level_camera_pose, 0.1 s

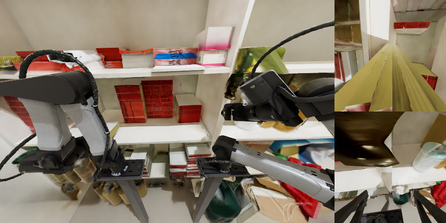R 291 219 351, 8 55 83, 100 -1 -9, 93. L -438 383 364, -24 25 94, -5 -97 25, 47. Camera 443, -1 50 86, 100 2 0
R573555338508555583600499491093 L390596341476525594495403525047

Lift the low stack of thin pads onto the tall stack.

R575554336517554583598501480093 L392582343481523595502403524005
